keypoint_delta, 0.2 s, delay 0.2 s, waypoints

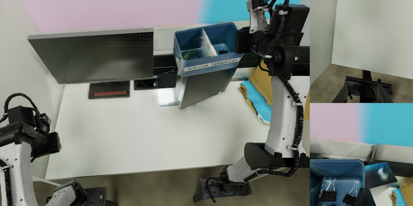R 270 410 509, -15 43 89, 98 -4 19, 3. L -394 697 221, -6 98 17, 96 1 27, 40. Camera 889, -1 86 51, 100 1 0

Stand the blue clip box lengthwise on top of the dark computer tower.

R535492525486481504477481505 L500500500505500502496500499
